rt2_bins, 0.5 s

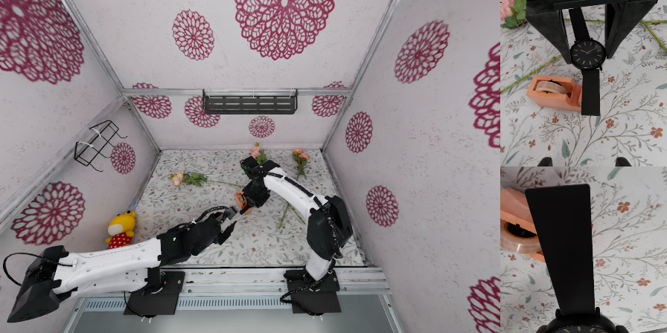R 279 -70 141, 2 22 -98, -62 -77 -18, 44. L 194 17 165, 67 -51 -54, -70 -67 -24, 44. Camera -62 -60 797, 64 0 -77, -1 -100 0

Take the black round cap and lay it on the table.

0 128 128 128 128 127 128 255 128 128 128 127 129 128 137
